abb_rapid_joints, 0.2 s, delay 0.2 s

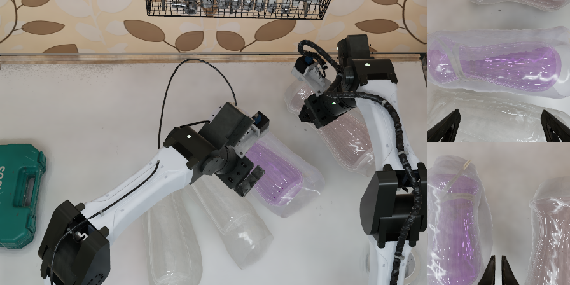R joints 3 131 127 -72 -25 -29, 492 -210 143, 19 45 -87, 60 -76 -26, 8. L joints -44 120 108 -49 1 3, 371 -58 152, 34 -36 -87, -73 -68 0, 95. Camera -121 -5 1137, 48 0 -88, -1 -100 0
T_ROB_R: MoveAbsJ [2.7,131.3,127.0,-72.0,-25.3,-28.9], vmax, fine, tool0;
T_ROB_R: g_MoveTo 7.7;
T_ROB_L: MoveAbsJ [-44.3,119.8,107.7,-48.8,1.4,2.8], vmax, fine, tool0;
T_ROB_L: g_MoveTo 94.6;

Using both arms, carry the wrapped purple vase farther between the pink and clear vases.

T_ROB_R: MoveAbsJ [3.1,132.2,128.4,-77.3,-27.4,-30.8], vmax, fine, tool0;
T_ROB_R: g_MoveTo 7.8;
T_ROB_L: MoveAbsJ [-44.4,120.4,109.0,-51.4,2.7,4.2], vmax, fine, tool0;
